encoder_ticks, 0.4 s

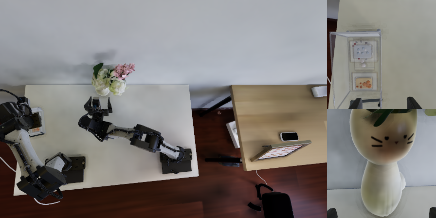R joints 69 133 87 13 70 29, 335 122 113, 98 -7 -18, -7 -100 3, 92. L joints 33 68 54 -57 9 23, 227 428 142, 36 6 -93, 16 -99 0, 46. Camera 4 -6 1158, 24 -21 -95, -8 -98 19
2831,3557,3036,2195,2847,2383,92,2428,2823,2667,1402,2146,2306,46

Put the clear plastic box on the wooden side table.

2770,3624,3107,2331,2838,2256,94,2423,2874,2554,1567,2143,2300,45
